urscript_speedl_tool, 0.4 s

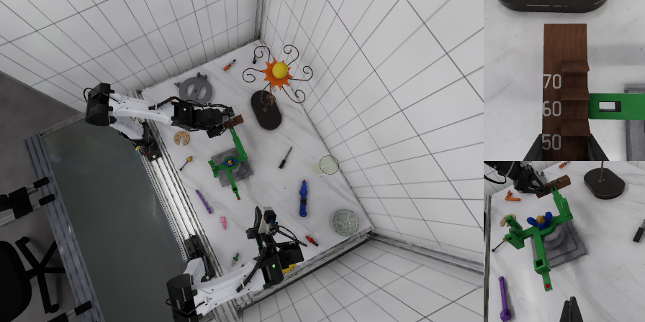R 54 767 -51, -19 50 84, 97 25 7, 0. L -94 875 316, 46 86 21, 40 1 -92, 35. Camera 976, 0 98 17, 100 0 0

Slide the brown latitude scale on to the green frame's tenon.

speedl(in_tool([0.000, 0.000, 0.000, 0.00, 0.00, 0.00]), a=5) # right
rq_move(255) # right
speedl(in_tool([-0.001, 0.017, -0.002, 0.00, 0.00, 0.00]), a=5) # left
rq_move(255) # left
